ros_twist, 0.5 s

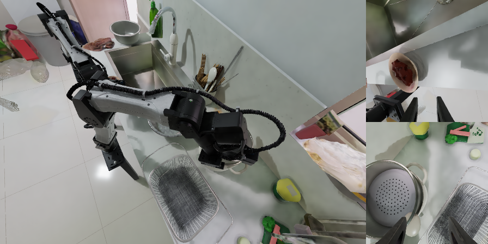R 330 -647 506, 43 -39 -81, -78 -61 -13, 55. L 113 13 300, 30 45 -84, -29 -80 -53, 25. Camera 101 -679 953, 35 39 -85, 85 -52 11

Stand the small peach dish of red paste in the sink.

right_twist: {linear: {x: 0.085, y: -0.014, z: -0.042}, angular: {x: -0.03, y: 0.10, z: 0.27}}
right_gripper: {position: 0.055}
left_twist: {linear: {x: 0.000, y: 0.000, z: 0.000}, angular: {x: -0.01, y: 0.00, z: -0.01}}
left_gripper: {position: 0.024}
